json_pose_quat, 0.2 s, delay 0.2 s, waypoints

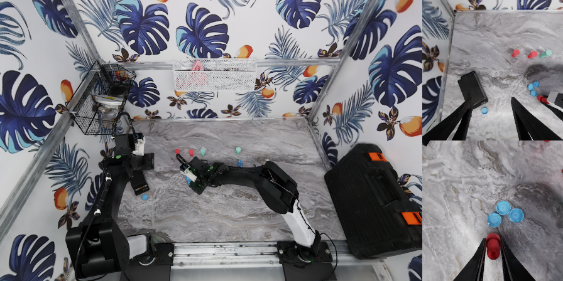R 291 128 28, 25 38 -89, 83 -55 0, 24. L 330 336 186, 58 0 -81, 1 -100 0, 65. Camera -130 45 881, 63 0 -77, -1 -100 -2
{"right": {"position": [0.291, 0.128, 0.028], "rotation": [0.112, -0.857, -0.458, -0.207], "gripper": 0.024}, "left": {"position": [0.330, 0.336, 0.186], "rotation": [0.000, -0.952, -0.003, -0.306], "gripper": 0.065}}

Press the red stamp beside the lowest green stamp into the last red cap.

{"right": {"position": [0.290, 0.124, 0.026], "rotation": [0.103, -0.864, -0.452, -0.197], "gripper": 0.034}, "left": {"rotation": [-0.005, -0.952, 0.002, -0.305], "gripper": 0.066}}
